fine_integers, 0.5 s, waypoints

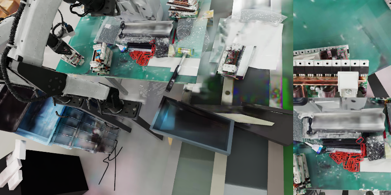R 270 -185 295, 47 6 -88, -1 -100 -7, 42. L 221 181 112, 10 -8 -99, -48 -88 3, 15. Camera -169 -576 668, 31 39 -87, 26 -91 -32
26999,-18490,29464,-29842,338,-7533,4214,22149,18100,11234,29844,-7616,1763,1525

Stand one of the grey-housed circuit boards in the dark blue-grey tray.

27660,-12891,27401,-26171,1476,-8308,4174,21716,15698,15913,26652,-13738,3457,0
